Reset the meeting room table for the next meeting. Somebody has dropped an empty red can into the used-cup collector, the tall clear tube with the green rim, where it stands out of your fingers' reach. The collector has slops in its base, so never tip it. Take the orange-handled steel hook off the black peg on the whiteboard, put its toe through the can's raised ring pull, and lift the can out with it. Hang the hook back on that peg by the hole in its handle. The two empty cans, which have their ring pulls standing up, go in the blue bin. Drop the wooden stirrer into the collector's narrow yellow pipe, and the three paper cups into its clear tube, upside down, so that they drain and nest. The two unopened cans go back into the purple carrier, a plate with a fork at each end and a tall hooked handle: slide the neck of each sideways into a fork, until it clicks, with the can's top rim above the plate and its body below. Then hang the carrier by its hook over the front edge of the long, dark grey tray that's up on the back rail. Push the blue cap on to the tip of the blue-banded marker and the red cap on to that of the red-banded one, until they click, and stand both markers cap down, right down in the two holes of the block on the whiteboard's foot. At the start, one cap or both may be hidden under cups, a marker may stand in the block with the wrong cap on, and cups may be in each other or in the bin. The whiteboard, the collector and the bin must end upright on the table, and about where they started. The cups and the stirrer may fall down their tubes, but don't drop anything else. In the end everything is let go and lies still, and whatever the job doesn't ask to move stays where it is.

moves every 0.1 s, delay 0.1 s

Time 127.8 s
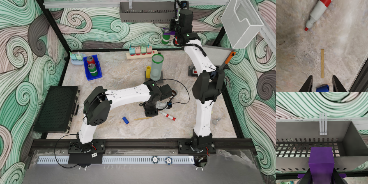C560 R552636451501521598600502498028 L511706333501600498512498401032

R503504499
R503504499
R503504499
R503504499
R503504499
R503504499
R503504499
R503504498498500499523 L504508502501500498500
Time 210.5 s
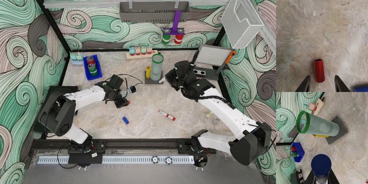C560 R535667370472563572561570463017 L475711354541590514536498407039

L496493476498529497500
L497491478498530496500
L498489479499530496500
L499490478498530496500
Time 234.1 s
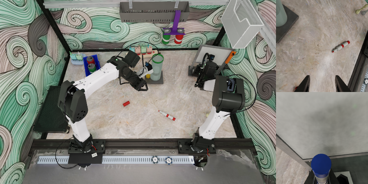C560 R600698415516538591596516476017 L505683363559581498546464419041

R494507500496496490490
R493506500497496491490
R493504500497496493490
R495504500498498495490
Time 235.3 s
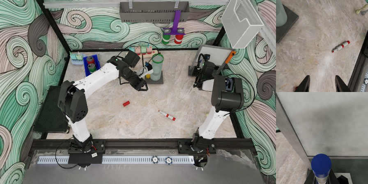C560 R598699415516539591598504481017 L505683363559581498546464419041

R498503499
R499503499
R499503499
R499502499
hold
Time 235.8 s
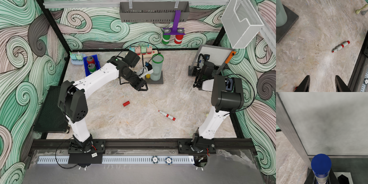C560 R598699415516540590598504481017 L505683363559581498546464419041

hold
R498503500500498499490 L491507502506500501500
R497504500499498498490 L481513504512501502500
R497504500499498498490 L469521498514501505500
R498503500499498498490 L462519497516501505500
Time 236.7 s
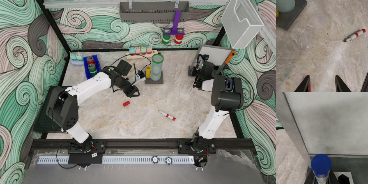C560 R597700415516540590598501482017 L490694359554584509547479414041

R499502500500499500517 L465518496513501505500
R499501500500499500517 L465517497514501505500
R500500500500499500515 L467517496513501505500
L467518493511501505500
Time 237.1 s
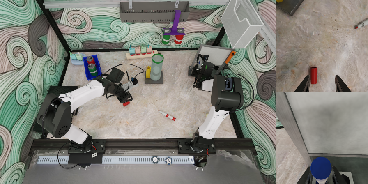C560 R597700415515541590598501483033 L480701356549585516548489413041

L467519492509500505500
L465521488507499506500
R499499489 L475514492505499504500
R497497479 L486507497505500503500
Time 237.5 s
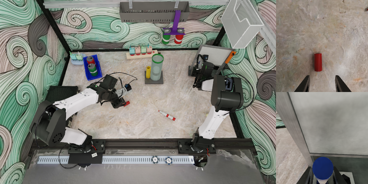C560 R597701414515541590599501483033 L470707352546587520550494413041

R492499467498498499500 L493501501504501502500
R489491463499496498500 L494501500504501502500
R489486471501495498500 L494502499503501502500
R486490470498491498500 L494502499
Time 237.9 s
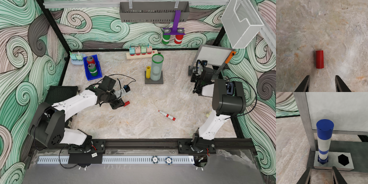C560 R594703403513545588599500486033 L470707353545586522549497413041

R482497467494488497500 L495502498
R482501467493488497500 L497501499
R479502465491486497500 L498501499
R477505464490485497500
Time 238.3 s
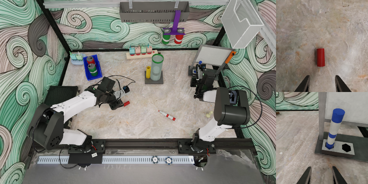C560 R589702395505549587600497496033 L469707352544586523549499413041

R478506466490486497500
R477507464490485497500
R475509461488484497500
R477509464489485497500
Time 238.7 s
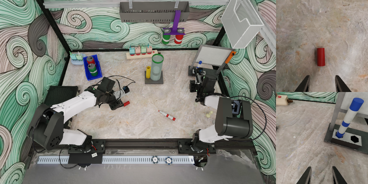C560 R584703385495555583599494510033 L469707352544587524549499413041

R476509462489484497500
R473510459488483497500
R476511462488485498500
R475509460488484498500
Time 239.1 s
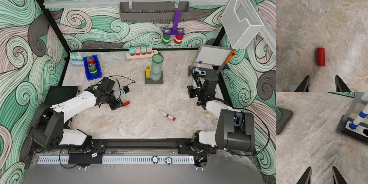C560 R577703375484563576596492527033 L469707352544587524549499413041

R474511457487483497500
R477511461488485498500
R475510458488484498505
R475511455487483497505
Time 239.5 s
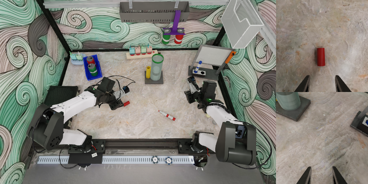C560 R571703366476569568591491541036 L469707352544587524549499413041

R478510461488486498500
R477510458488485498500
R476511455486484497500
R479508461488487498500
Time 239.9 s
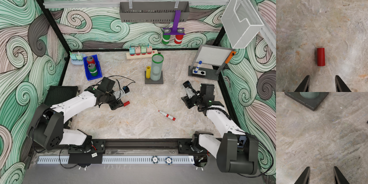C560 R564704356469575558583492555038 L469707352544587524549499413041

R479507459488486498500
R478507457488486497500
R482505464490488498500
R483503464490488498500
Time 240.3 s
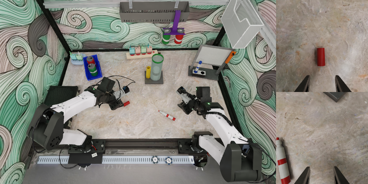C560 R557705346463580547573494568038 L469707352544587524549499413041

R486504466489490497500
R484503466490489497500
R490500476493493497500
R493497482495495498500
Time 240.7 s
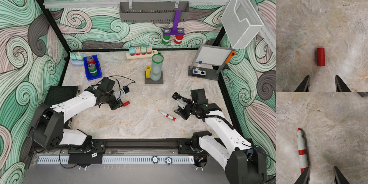C560 R552707338460584535564499576038 L469707352544587524549499413041

R493496485496495498500
R492495486497494498500
R493495488498495498500
R495495489498497499500
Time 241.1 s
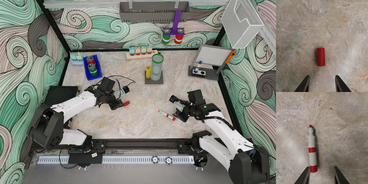C560 R549707335459586530559500581038 L469707352544587524549499413041

R496494490498497499500
R496494491498497499500
R496495491498497499500
R497495492
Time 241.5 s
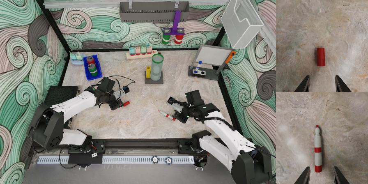C560 R547707333457586527554500584038 L469707352544587524549499413041

R499495494
R501495496
R502495497
R502495497
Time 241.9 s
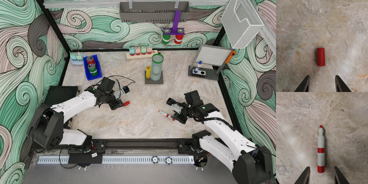C560 R546707332457586526553501585038 L469707352544587524549499413041

R502495497
R501496498
R501498498
hold
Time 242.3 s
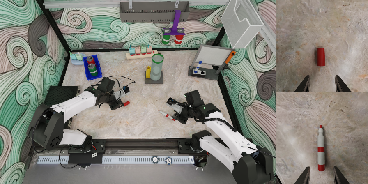C560 R546706332458587526554501584038 L469707352544587524549499413041

hold
hold
hold
hold
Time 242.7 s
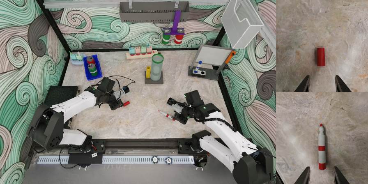C560 R547706331458587526554501584038 L469707352544587524549499413041

R493503511504500501500 L506504508502497498500
R488506521508501503500 L512508516504494497500
R484515524508501503500 L516518518504494497500
R485523520505502503500 L516524517502495499500
R488522514504501502500 L513522513502497500500
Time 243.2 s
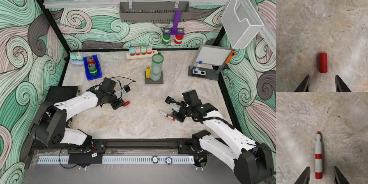C560 R543709335457585529554499584038 L471711355546585526552499414041

R491518510503501501500 L510517511502498500500
R493514506502501501500 L508514508501498500500
R495515503500500500500 L506515505
R498516499 L504515502499499502500
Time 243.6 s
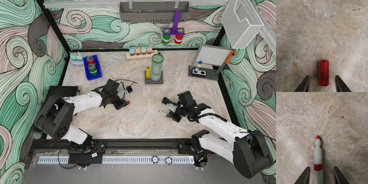C560 R540714337457585529554499584038 L474716357546584527553499415041

R499515498499500499500 L503514501
R499515497499500499500 L503513501499499503500
R499515497498500499500 L503513501499499503500
R500515496 L502514500498499503500
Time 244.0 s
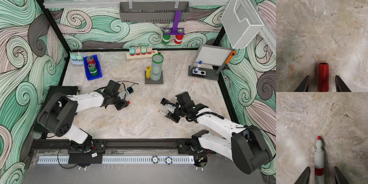C560 R539717337457586527553500585038 L475718357545585526552498415041

R501513496 L501512501
R501510497 L501509501
R501508498 L501507501
R501507498 L501506501
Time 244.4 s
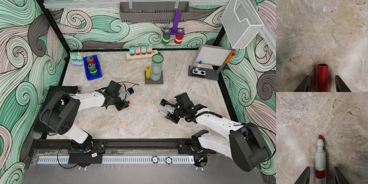C560 R539718336457586527554500584038 L475720357545586525553498415041

R501507497 L501506501
R501507497 L501506500
R501506497 L500505501
R501504499 L500502502
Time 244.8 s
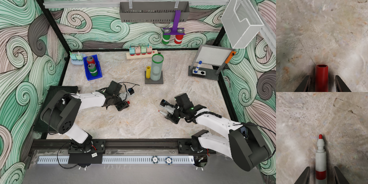C560 R539719336458587526554501584038 L475721357544586525553498415041

hold
hold
hold
hold
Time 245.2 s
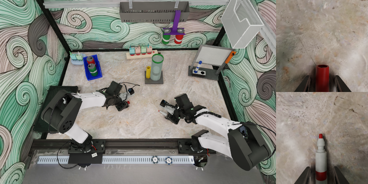C560 R539720336458587527554500584038 L475721357543587525553498415041

hold
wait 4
R501500499499499500462 L501499501501501500460
R500500499499499500462 L501499500500501500460
R500500499499499500483 L500500500500501500481
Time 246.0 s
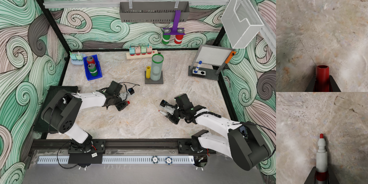C560 R539720336458587526554500584017 L475721357543587526553498415019

R499500499499499500483 L500500500500501500481
R500500499499499500483 L500500499500500500481
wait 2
R499488493496499500490 L499488496500504501490
R499477488493500501490 L498475494500507502490
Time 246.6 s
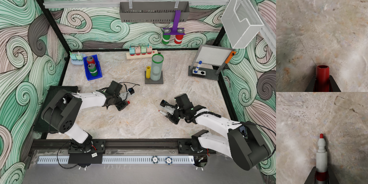C560 R540720335458587525553501585017 L475721357543587525553498415019

R486463496489500505490 L499464498505513501490
R472454506488500510490 L500458504510518499490
R463461511484500512490 L499468502511521499490
R459470508480499513490 L497479501510522501490
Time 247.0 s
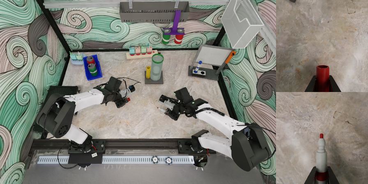C560 R534708339453586518553511584017 L476710360547584527541506409019

R469482501482499510490 L497488497507518501490
R467480502483499511490 L499488498508519500490
R464477504482500512490 L499485501509520499490
R467478505485500511490 L500484501508517499490
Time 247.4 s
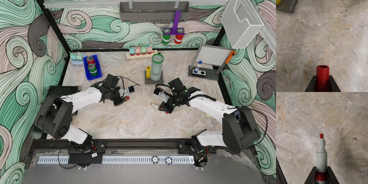C560 R524704342446584503551530581017 L475708360549584524525513404019

R465477507484500511490 L501483502509518499490
R464476506482499512490 L501484500510520499490
R468478505484499510490 L500486500508517498490
R467477507484499511490 L500485500509518498490
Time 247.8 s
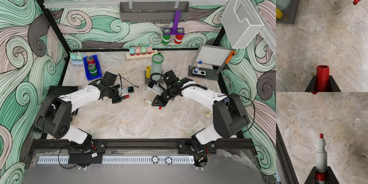C560 R514699348438578492547545576017 L475705362553582524509522403019

R466476506484500511490 L500485499509520498490
R468478507485500510490 L501486499508518499490
R467481510487500508490 L500486499508519499490
R467483511489500507490 L500487498508520499490
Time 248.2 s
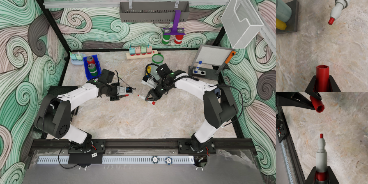C560 R506695352432572483544557569017 L475701364556579523494532405019

R470485511491500506490 L500490498506517499490
R472488508494499505490 L500492497506518499490
R475490506495499504490 L500493496505518499490
R476491505497498503490 L499493496505517499490
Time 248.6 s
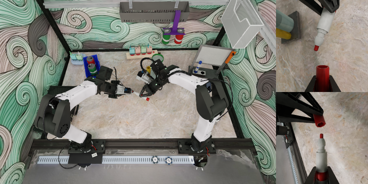C560 R497694357430568480541562567017 L475698365559578521479540411019

R483492502497498503490 L500495495503513499490
R490493499497499502490 L500494495504515499490
R495493497497500502490 L500493496505518499490
R495493497497500502490 L499493497504515499490
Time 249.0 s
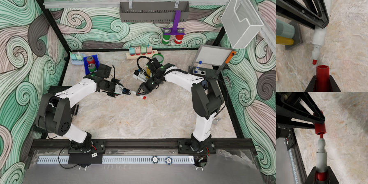C560 R494693358430568479540563567017 L474696366561577519469545416019

R495493497498499502490 L499494497503512498490
R495493497498499502490 L500495496501510498490
R495494498 L500495498500508498490
R497497498 L500494500500507498490
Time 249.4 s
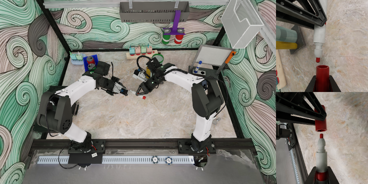C560 R494692358429567478540564566017 L474694368563576517460550423019

R499500498 L499494499500506498490
R500501499 L499497497499505498490
L500499495497504498490
L500500493496503498490
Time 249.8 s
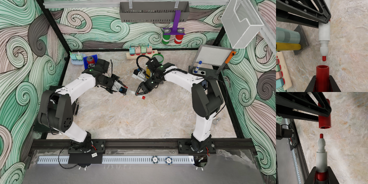C560 R493691358429566477539565566017 L474692370563575517456553427019

L500500493496502498490
L500499493496501498490
L500499494496501497490
L500499495497501498490
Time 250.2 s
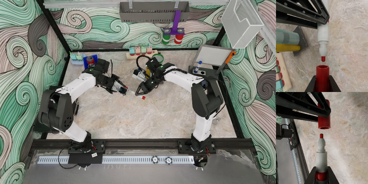C560 R493692358429566477539565565017 L474693369564575515456552427019

L500499496
L501500498
L500500499
hold
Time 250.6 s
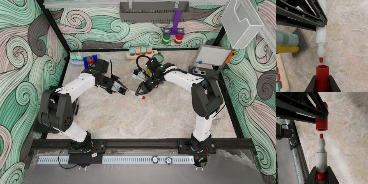C560 R493692358429566477539565565017 L474692368565575513456551426019

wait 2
L505500497500501500490
L509500494500503500490
L512500493500504500490
L513500492501504500490
L512500492501504500490
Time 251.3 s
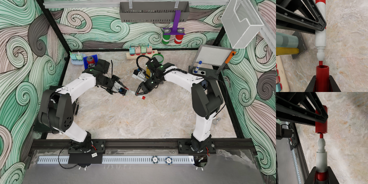C560 R493692358429566477539565565017 L476692367566575511454551427019

L511500492500504500490
R496500503500502500490 L508500495
R492500506500504499490 L506500496
R490500508500506499490 L504500497
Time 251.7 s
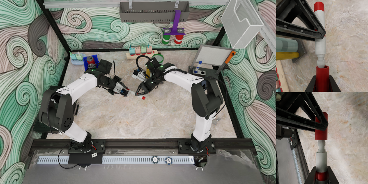C560 R492692357429566477540566564017 L478692365566575510452552429019

R492500508501505499490 L503501497
R493500508501504499490 L503501497
R492500507502503500490 L503501498
R489500507503502500490 L503501498
